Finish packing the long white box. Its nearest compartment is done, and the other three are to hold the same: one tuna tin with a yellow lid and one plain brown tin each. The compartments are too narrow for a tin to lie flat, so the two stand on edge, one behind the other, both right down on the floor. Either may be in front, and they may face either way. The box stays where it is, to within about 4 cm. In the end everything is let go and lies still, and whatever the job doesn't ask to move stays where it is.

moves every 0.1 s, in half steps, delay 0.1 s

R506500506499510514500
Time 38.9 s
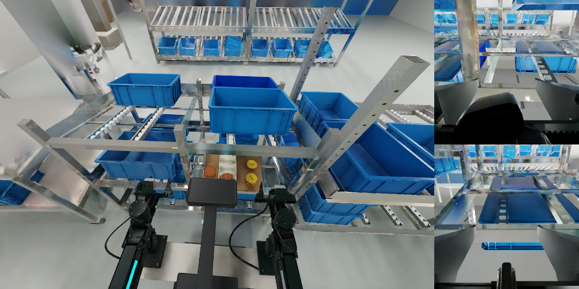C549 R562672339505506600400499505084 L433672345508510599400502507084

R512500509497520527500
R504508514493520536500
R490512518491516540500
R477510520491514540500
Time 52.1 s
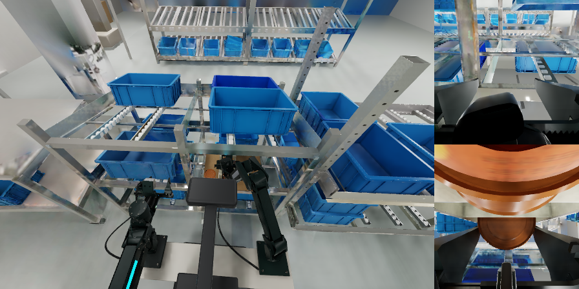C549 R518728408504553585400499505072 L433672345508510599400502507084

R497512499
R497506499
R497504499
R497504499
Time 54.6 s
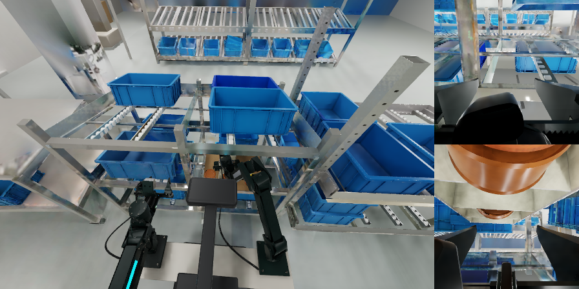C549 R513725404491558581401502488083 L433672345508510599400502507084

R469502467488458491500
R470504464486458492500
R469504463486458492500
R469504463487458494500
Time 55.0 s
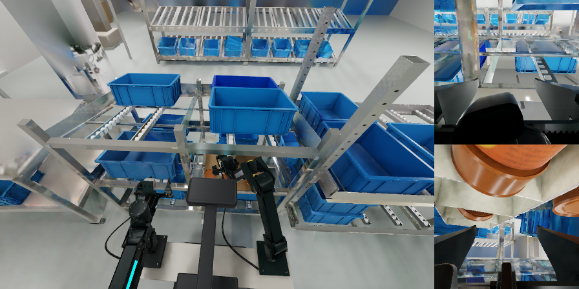C549 R508725399475565572407505463083 L433672345508510599400502507084

R469504463489458493500
R471504462489458493500
R469502463487458494500
R468498465488458495500
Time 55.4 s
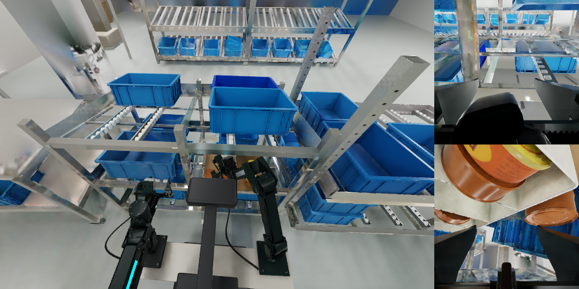C549 R502726392462572558420505441083 L433672345508510599400502507084

R469496467490460494500
R480498477494472497500
R482498481495474499500
R478496483495474499500
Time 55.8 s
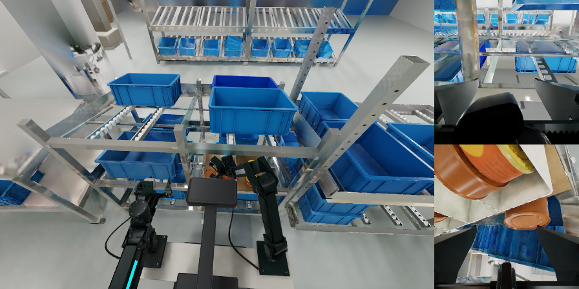C549 R498727387454577545434503425083 L433672345508510599400502507084

R478498483495474499500
R484502484495480499500
R485508486493480500500
R484510489493478500500
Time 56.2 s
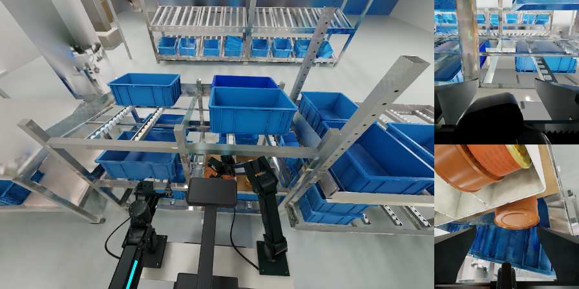C549 R495726385450579536444502417083 L433672345508510599400502507084

R481510488495476499500
R484510489495478499500
R490506492496484500500
R493502492497492502500
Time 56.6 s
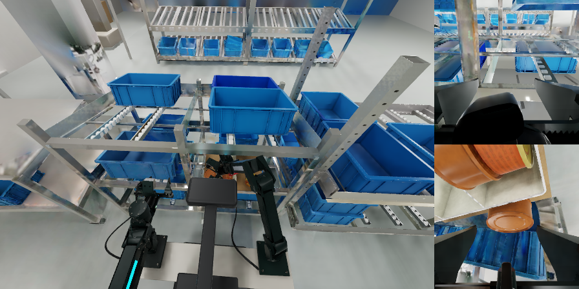C549 R492728384448580528454501411083 L433672345508510599400502507084

R496500493
R495500496
R496500498
R496498498
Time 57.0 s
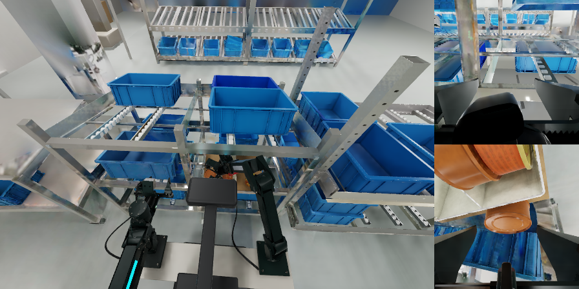C549 R492728384447581527456501410083 L433672345508510599400502507084

R496500498
hold
hold
hold
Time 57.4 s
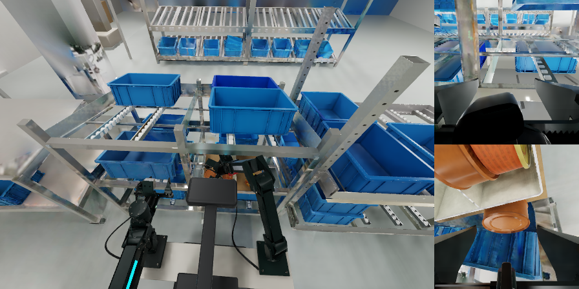C549 R492728383446580526456500410083 L433672345508510599400502507084

hold
R499508503500494500500
R498516504499486498500
R499524503499482498500
R498524501499482498500
R499518498499486498500
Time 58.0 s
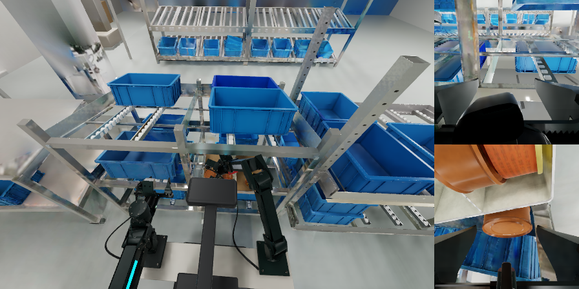C549 R491731384445580521463499407083 L433672345508510599400502507084

R499510498499490498500
R499504498500496500463
R502502499500498500463
R502502499500500500475
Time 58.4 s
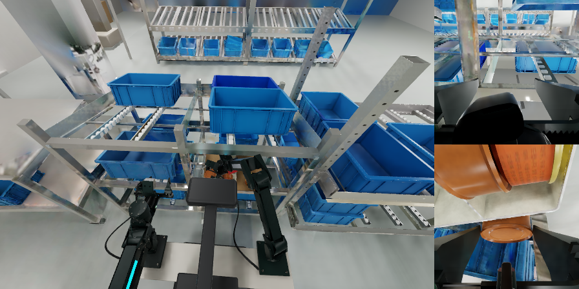C549 R491733384444581518468499405072 L433672345508510599400502507084

R502502499500500500475
R502502499500500500475
R502492499503500510490
R501480497506500518490
R503476501517492506490
R499472505528484493490
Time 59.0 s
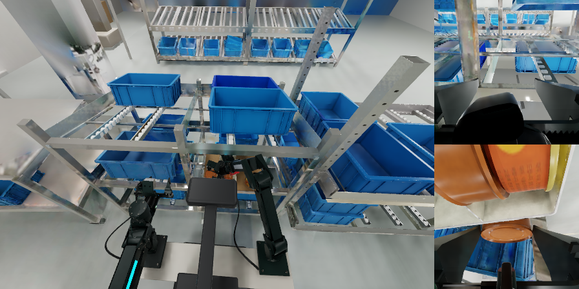C549 R492733383440578519468499405072 L433672345508510599400502507084

R493466509538480485490
R490466503540478481490
R490468499539478480490
R491468501539480480490
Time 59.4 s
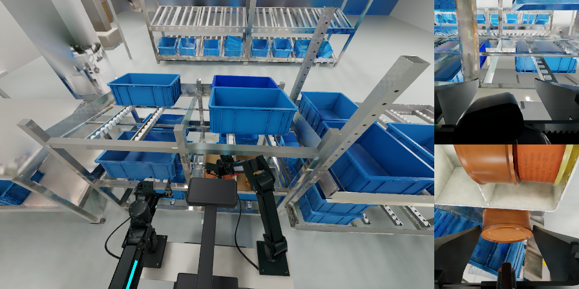C549 R492728383445579527481520404072 L433672345508510599400502507084

R494468501539480480490
R494468501539480480490
R496470500539478480490
R496468500539478480490
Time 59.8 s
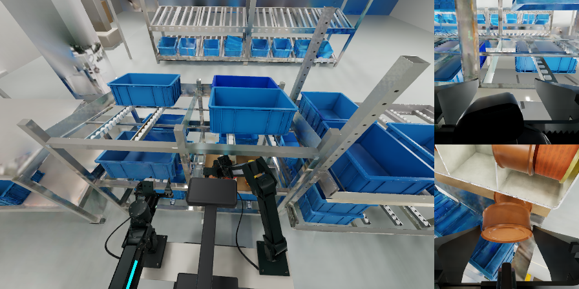C549 R491725381451579537499542409072 L433672345508510599400502507084

R500468500538480478490
R501466502538480478490
R504466502538480478490
R507466500537480476490
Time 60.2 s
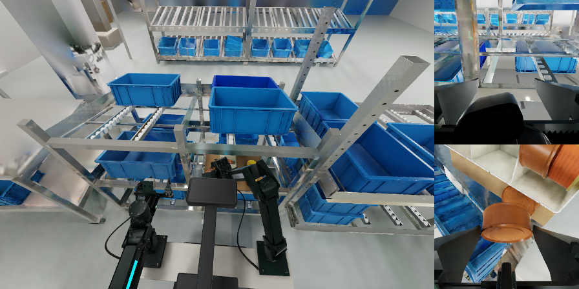C549 R492721380457577547518558421072 L433672345508510599400502507084

R510464501536480474490
R513464502535480473490
R518464503534482471490
R521466504531482470490
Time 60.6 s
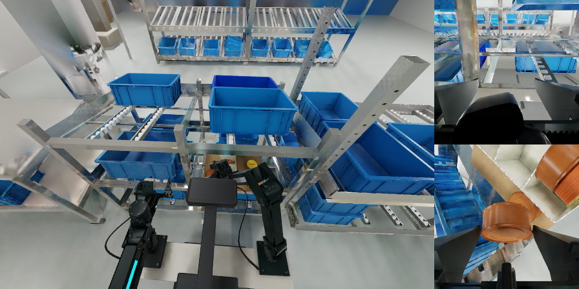C549 R495717378463574556539567437072 L433672345508510599400502507084

R521468508530482468490
R522470510529484467490
R525474515528484465490
R526476517526484466490
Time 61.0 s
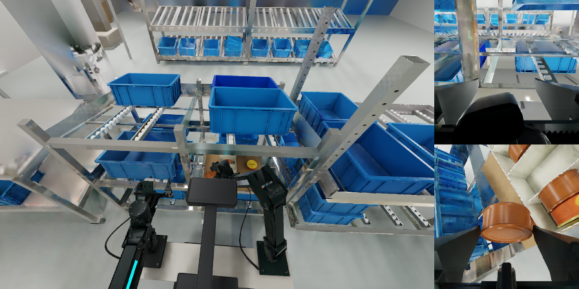C549 R500714379471572563559565453072 L433672345508510599400502507084

R529478522525484464490
R531480526524486463490
R532482527524486463490
R532486527524486463490
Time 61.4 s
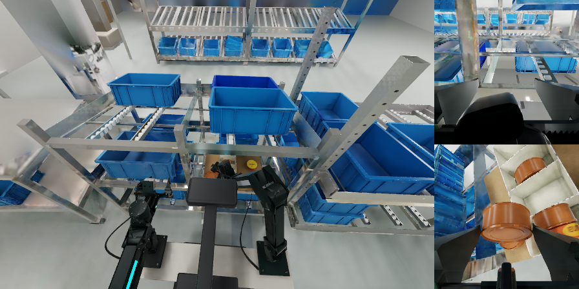C549 R505713381480569569578554468072 L433672345508510599400502507084

R534490531523488461490
R533490529521488460490
R522488522514492473490
R519488521513494479490
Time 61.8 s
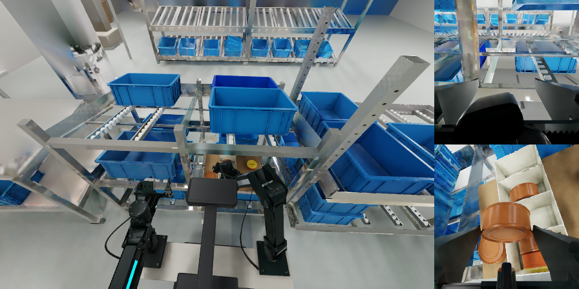C549 R511713385488566574591537482072 L433672345508510599400502507084

R518492522513494479490
R519492524515496478490
R514488520513498483490
R510488517511496484490
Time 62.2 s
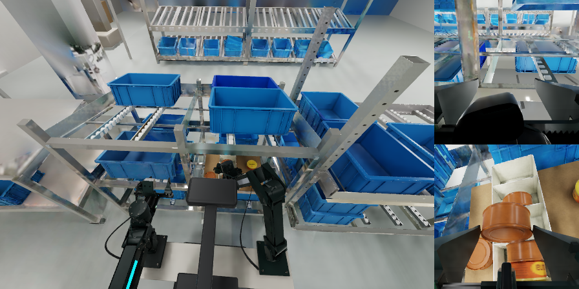C549 R514714387493564577596526488072 L433672345508510599400502507084

R512490516510496482490
R515494517511496480490
R515494517511496480490
R511492515511498487490
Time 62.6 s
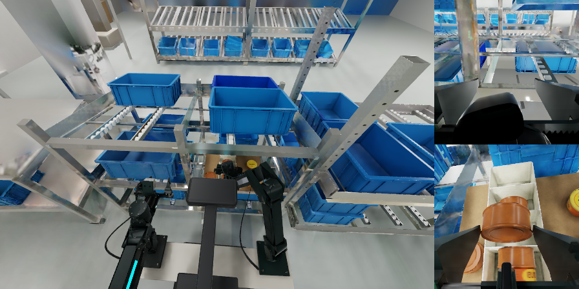C549 R515716389496562578599515494072 L433672345508510599400502507084

R506488510509502495490
R502486508506504499490
R504488507506504499490
R503488505504504500490
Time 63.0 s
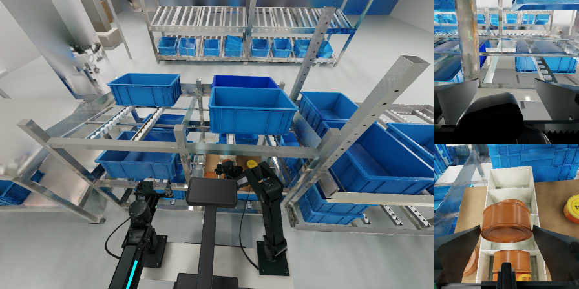C549 R516716390497560580599511495072 L433672345508510599400502507084

R503488505
R502490503
R499492503
R499492503
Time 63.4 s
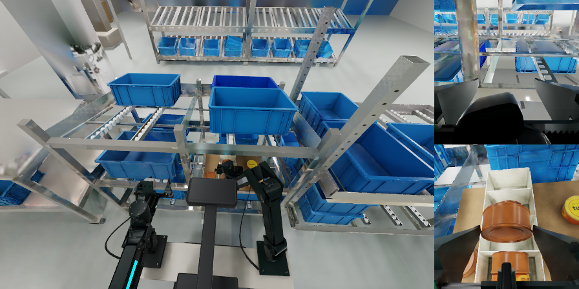C549 R517715390498560580599511494072 L433672345508510599400502507084

R498494501
hold
hold
hold
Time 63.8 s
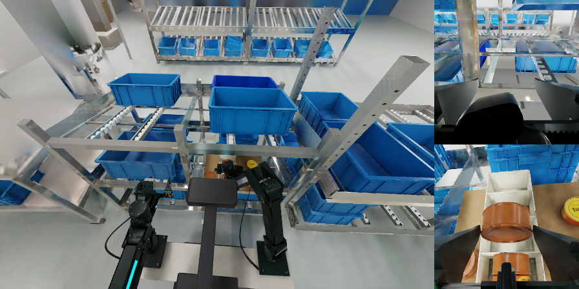C549 R517714390498559581599511494072 L433672345508510599400502507084

hold
R499524498
R498546497
R499548494
R500540488
R500532488
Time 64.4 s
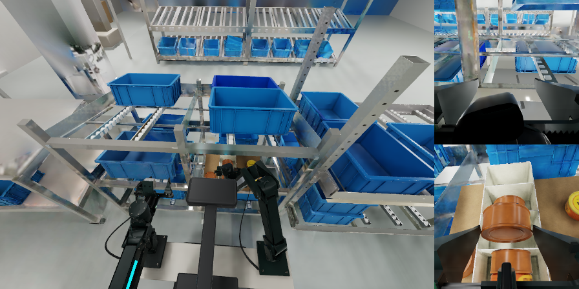C549 R516720390498559581599512494072 L433672345508510599400502507084

R502532487
R503526489
R503520498490500499490
R502518503480500498490
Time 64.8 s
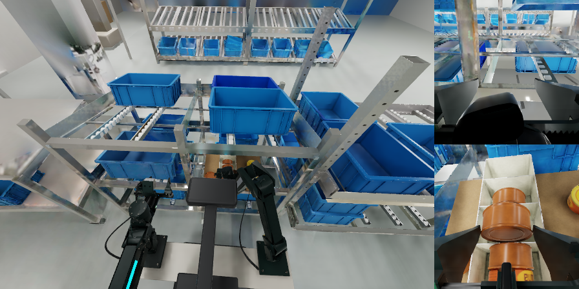C549 R516724389498559581599512494072 L433672345508510599400502507084

R504520502477500500490
R505522497484500500490
R506526494491498501490
R502524496
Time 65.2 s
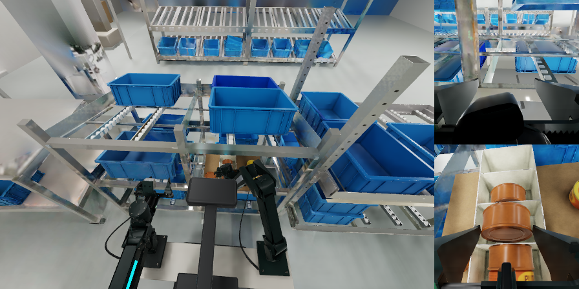C549 R516726389498565576599511493072 L433672345508510599400502507084

R502518496
R502508496
R502506499
R503508498
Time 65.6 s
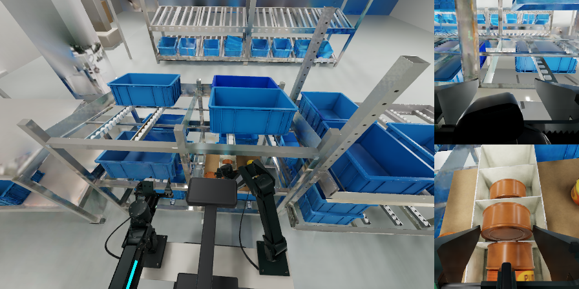C549 R516728389498566575599511493072 L433672345508510599400502507084

R502508496
R502506496
R501506497
R502504499
hold
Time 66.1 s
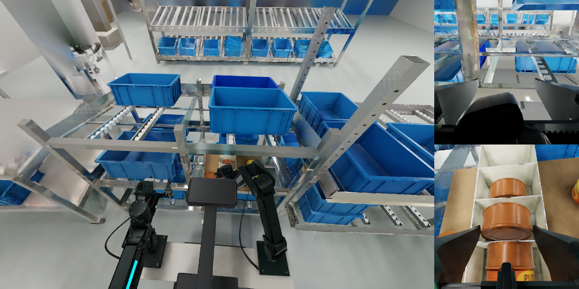C549 R516729389497567575599512493072 L433672345508510599400502507084

hold
hold
hold
R499500498499500498514
R499500498499500498512
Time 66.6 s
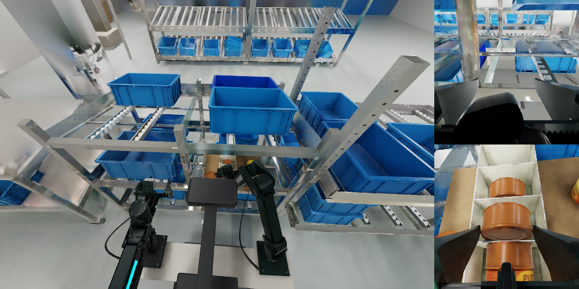C549 R516729389497567574599511493073 L433672345508510599400502507084

R500500500500502500510
hold
hold
hold
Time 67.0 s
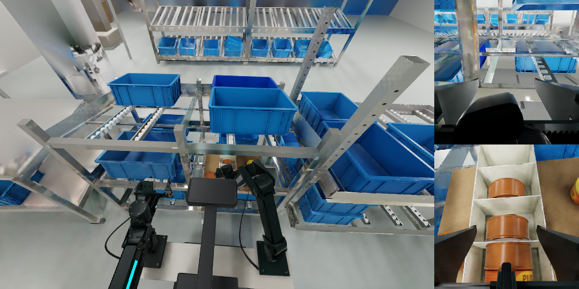C549 R516729389498567575599511493083 L433672345508510599400502507084

hold
R501478497
R501454497
R526468485493510500500
R554502466483522498500
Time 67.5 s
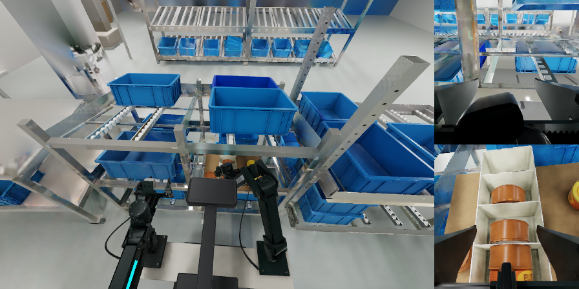C549 R516723389498566575599512492083 L433672345508510599400502507084

R559522463479522496500
R563516465482524497500
R566508466484526500500
R570508466484526500500
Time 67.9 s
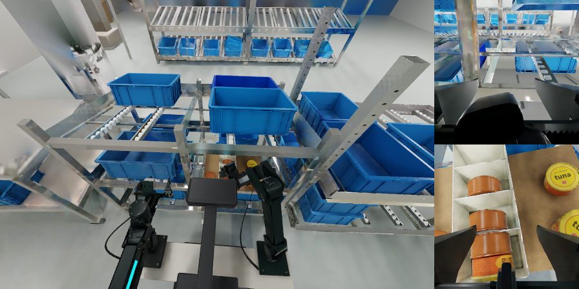C549 R526725383509574567597509477083 L433672345508510599400502507084

R571512463484526500500
R568514465486526499500
R562514468487526501500
R544510476491518501500
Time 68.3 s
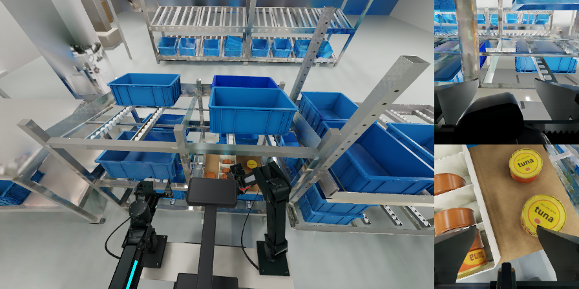C549 R539726378519579558592506461083 L433672345508510599400502507084

R532516484491514501500
R525522488491512501500
R526526489493512500500
R521522492493510500500
